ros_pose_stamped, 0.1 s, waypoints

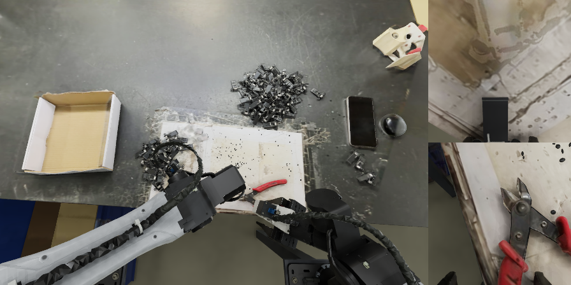R 154 -156 18, 23 59 -77, 92 -39 -2, 55. L 178 17 16, -1 0 -100, 67 -74 -1, 39. Camera 178 -22 571, 30 1 -95, 2 -100 0
right_pose: {position: {x: 0.1545, y: -0.1559, z: 0.0182}, orientation: {x: -0.786, y: -0.519, z: -0.274, w: 0.194}}
right_gripper: {position: 0.0553}
left_pose: {position: {x: 0.1778, y: 0.0171, z: 0.0163}, orientation: {x: -0.933, y: -0.359, z: 0.002, w: 0.003}}
left_gripper: {position: 0.0386}

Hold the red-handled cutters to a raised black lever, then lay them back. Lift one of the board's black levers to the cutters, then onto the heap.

right_pose: {position: {x: 0.1594, y: -0.1568, z: 0.0169}, orientation: {x: -0.793, y: -0.510, z: -0.279, w: 0.183}}
right_gripper: {position: 0.0539}
left_pose: {position: {x: 0.1757, y: 0.0197, z: 0.0112}, orientation: {x: -0.933, y: -0.361, z: -0.005, w: 0.001}}
left_gripper: {position: 0.0378}
